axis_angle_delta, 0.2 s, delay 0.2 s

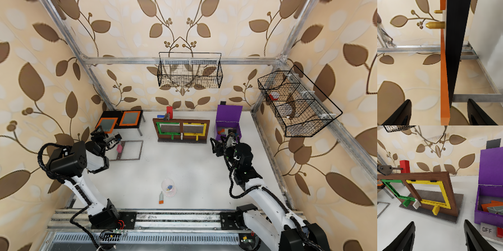R 340 -200 203, 88 42 -21, 36 -90 -26, 62. L 455 489 121, 97 26 0, -1 3 -100, 68. Camera -55 -54 801, 63 0 -78, 0 -100 0

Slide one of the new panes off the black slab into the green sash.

right position: 0.0 0.0 0.0
left position: 0.6 0.1 -0.3; rotation: -0.85 0.03 0.53 1.3; gripper: 7.0
